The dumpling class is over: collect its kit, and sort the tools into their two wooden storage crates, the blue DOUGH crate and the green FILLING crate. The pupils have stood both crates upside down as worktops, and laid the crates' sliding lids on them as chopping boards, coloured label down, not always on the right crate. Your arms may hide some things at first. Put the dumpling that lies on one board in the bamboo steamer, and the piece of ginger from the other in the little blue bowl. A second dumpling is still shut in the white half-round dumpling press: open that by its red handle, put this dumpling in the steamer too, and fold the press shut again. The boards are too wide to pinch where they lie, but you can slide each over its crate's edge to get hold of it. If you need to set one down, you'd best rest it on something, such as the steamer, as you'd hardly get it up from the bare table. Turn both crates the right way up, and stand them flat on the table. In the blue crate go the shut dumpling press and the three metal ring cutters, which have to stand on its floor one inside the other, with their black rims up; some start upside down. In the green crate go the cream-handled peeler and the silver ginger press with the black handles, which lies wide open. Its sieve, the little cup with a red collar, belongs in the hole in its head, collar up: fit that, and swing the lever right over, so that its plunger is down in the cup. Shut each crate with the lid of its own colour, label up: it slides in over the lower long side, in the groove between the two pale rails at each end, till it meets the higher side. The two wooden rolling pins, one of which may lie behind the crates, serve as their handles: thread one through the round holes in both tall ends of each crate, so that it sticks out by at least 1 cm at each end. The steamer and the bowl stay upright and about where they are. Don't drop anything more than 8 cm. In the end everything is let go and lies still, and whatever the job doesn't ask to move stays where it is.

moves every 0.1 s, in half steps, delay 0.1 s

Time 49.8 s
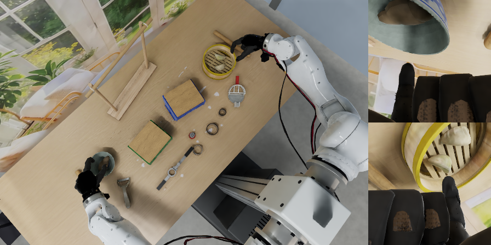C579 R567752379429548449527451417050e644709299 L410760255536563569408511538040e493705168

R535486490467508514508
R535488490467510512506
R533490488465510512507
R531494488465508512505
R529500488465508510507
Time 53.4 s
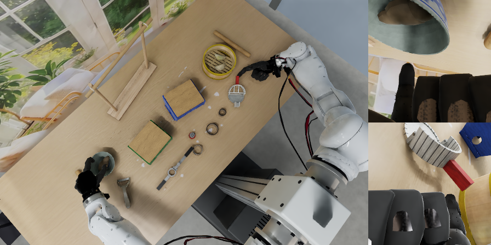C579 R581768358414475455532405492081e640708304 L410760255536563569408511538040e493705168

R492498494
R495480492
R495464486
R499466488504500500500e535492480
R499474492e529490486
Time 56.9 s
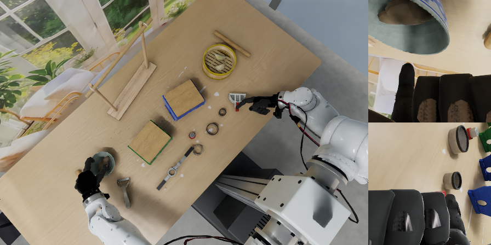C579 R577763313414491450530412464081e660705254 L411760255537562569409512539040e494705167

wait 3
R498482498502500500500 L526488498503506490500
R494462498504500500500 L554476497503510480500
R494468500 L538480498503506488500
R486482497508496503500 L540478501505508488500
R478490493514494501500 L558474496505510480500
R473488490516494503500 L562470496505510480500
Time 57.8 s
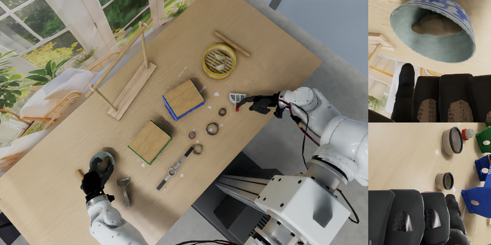C579 R574759312415495448531414459081e660704253 L422755254550553568414524545040e496705161

R467494488518492503493 L562470496505510480500
R459502485522490503493 L564470496505512478500
R455504483522490505500 L562472496505512480500
R455504483524490506496 L562472496505510480500
R455506485524490504495 L566470496505510478500
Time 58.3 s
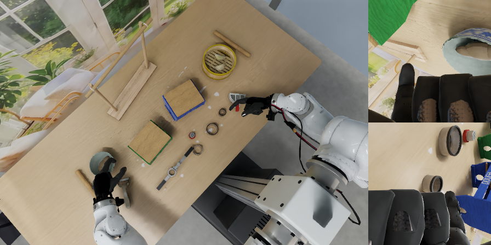C579 R566761309419504441536424445074e658705252 L438748253565538565424537554040e499703153

R455504485522490503500 L564472496505512478500
R455504483522490505500 L564472496505512478500
R455504483524490506500 L564472496505512478500
R457506483522490503500 L562472496505510480500
R457506483522490503491 L564472496505510478500
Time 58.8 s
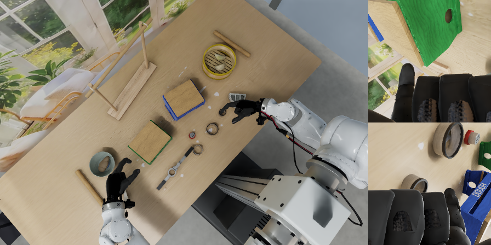C579 R555763306424516437542438434071e655708251 L454741252577520560439548563040e502701147

R455508483524490504491 L568472494505512478500
R457508483522490503500 L564474496505512480500
R457506483522490505500 L562472496505510478500
R457508483524490506500 L566470496506510476500
R457508483522490503500 L565474494505512478500
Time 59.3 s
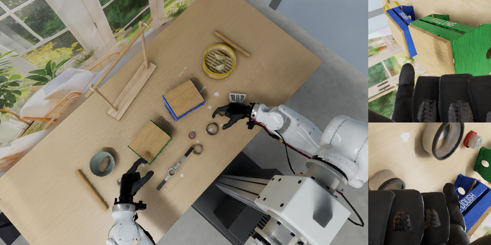C579 R545766302429529436549455425062e652710252 L471734251585500553456556570040e506700143

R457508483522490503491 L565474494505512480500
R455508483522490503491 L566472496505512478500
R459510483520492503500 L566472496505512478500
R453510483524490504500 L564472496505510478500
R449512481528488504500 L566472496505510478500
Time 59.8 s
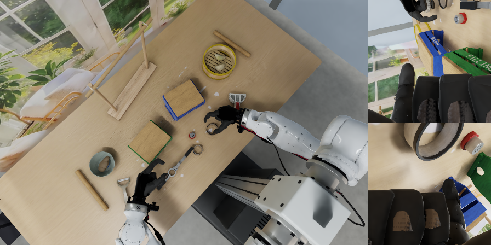C579 R534769299434542438556473422053e648713254 L487727250588481544474559576040e509699139

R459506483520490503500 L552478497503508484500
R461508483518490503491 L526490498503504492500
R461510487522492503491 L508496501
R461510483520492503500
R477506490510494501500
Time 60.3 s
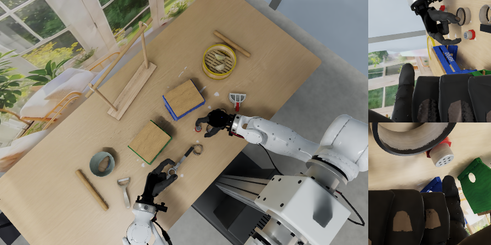C579 R524772295438553443563491423044e643716256 L493724249587474541481559578040e511699138

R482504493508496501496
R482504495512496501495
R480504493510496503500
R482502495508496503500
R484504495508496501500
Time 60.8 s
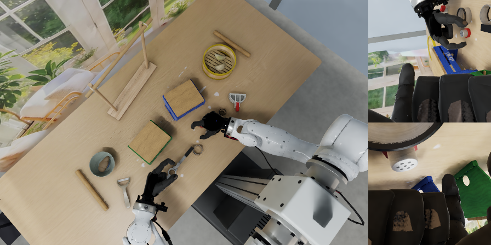C579 R520773293439557445566498425040e640718258 L493724250587474541482559578040e511699138

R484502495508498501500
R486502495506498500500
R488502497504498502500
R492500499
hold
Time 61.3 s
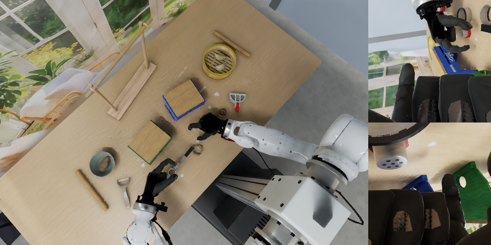C579 R517774292440560447567502426040e639719260 L493724250587473541482559578040e511699138

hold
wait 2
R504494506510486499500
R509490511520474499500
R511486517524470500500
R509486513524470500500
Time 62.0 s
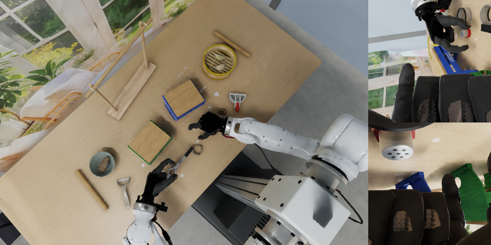C579 R519773294448566446578509438040e640718266 L493724250587473541482559578040e511699138

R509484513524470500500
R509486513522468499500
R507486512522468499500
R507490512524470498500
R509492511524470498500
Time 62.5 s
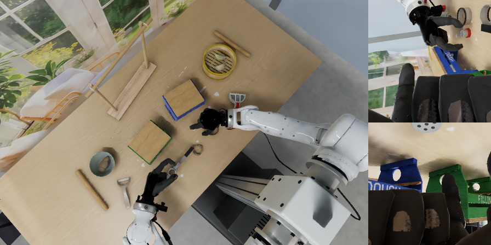C579 R521770297466579449593519467040e643716281 L493724250587473541482559578040e511699138

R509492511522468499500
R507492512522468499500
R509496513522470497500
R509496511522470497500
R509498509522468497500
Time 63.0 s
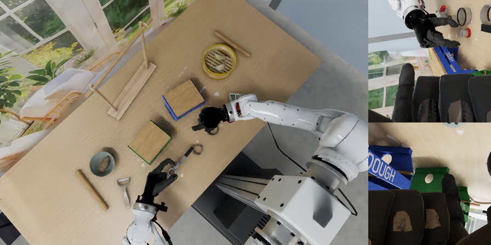C579 R523768299479588457598521496040e642713293 L493724250587473541482559578040e511699138

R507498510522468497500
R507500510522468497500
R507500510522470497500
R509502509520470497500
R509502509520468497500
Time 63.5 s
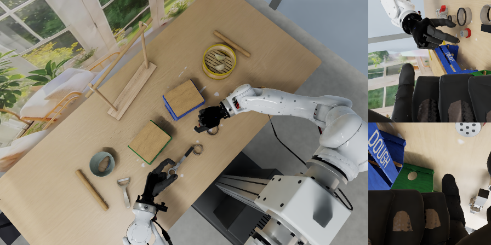C579 R526768301492596473594516531040e638708305 L493724250587473541482559578040e511699138

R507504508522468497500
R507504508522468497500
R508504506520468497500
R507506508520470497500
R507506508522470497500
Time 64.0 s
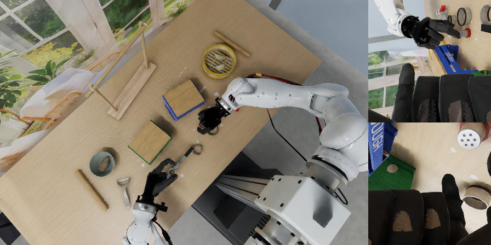C579 R527769302499599489583507556040e633704313 L493724250587473541482559578040e511699138

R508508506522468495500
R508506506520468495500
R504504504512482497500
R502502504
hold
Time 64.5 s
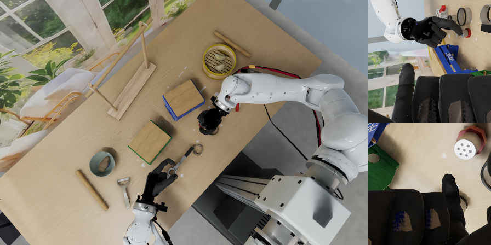C579 R528771303502600503570497571040e629701318 L493724250587473541482559578040e511699138

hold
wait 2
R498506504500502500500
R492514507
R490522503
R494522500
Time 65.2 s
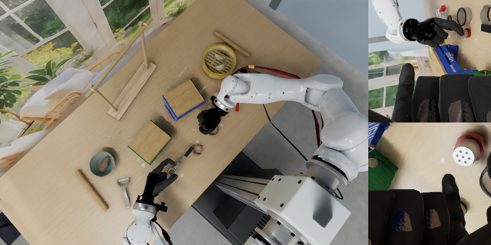C579 R527773304502600503571496571040e628702318 L493724250587473541482559578040e511699138

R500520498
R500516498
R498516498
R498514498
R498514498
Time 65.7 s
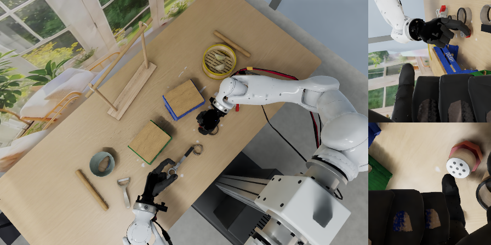C579 R528778304502600503571496571040e626703317 L493724250587473541482559578040e511699138

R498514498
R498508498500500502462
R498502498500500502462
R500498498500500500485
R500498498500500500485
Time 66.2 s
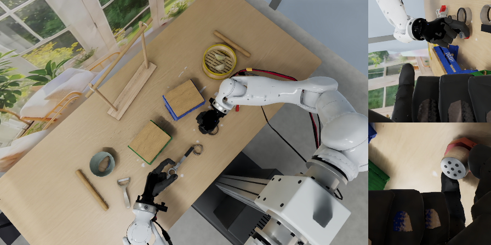C579 R527780304502600503571496571019e626703317 L493724250587473541482559578040e511699138

R500498498500500500485
hold
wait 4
R496470498496502504490
R494442496494504506490
R487432491487508515490
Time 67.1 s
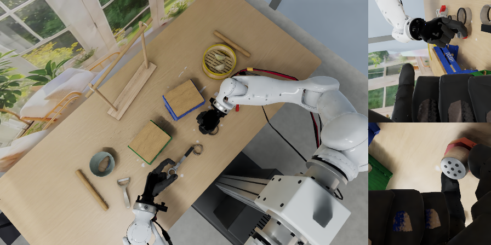C579 R527774304500600500572499569019e628703316 L493724250587473541482559578040e512700138

R481436483481512523490
R483446483476514525490 L505504516503492488500
R483452483476514525490 L510510533506484476500
R483456483476516525490 L514516539508482470500
R481456481476516525490 L512518537508482470500
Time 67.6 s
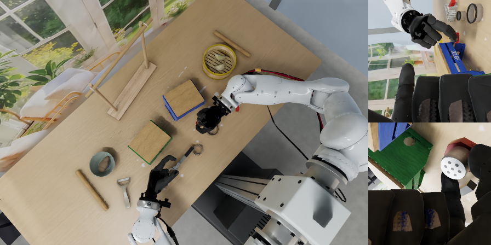C579 R522759299477596482577529557019e634703314 L495725255579460546483558580040e516704140

R481456481477514523490 L512518537506480470500
R481454479474514524490 L512518537506480470500
R481452479474514524490 L514520537506480470500
R481456479476514525490 L512520539506480470500
R479454479476514525490 L514520539506482470500
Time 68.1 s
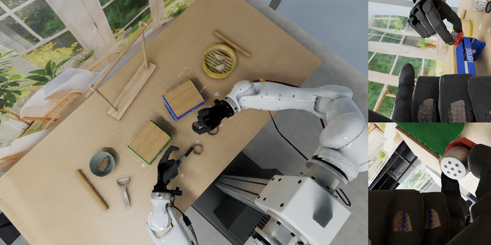C579 R517747295454582467574557537019e638706308 L498728265557439555484557581040e527712147

R481454479474514524490 L514520537506482470500
R479454479474516524490 L514520537506480470500
R479454479476516525490 L514520537506480470500
R489472485487508515490 L509516521503490482500
R491476489487506513490 L507514518503490486500
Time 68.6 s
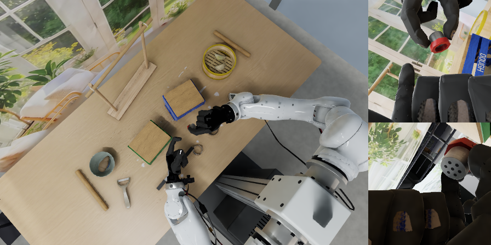C579 R512737290435564459564575516019e639711300 L502731274533425557485555582040e538717154

R487470491485510515490 L505514522503488482500
R487476487485510515490 L510514525503488480500
R493486492491504509490 L505512512501494490500
R494488496492504505490 L505510508501494492500
R494488496492506507490 L501510510501494490500
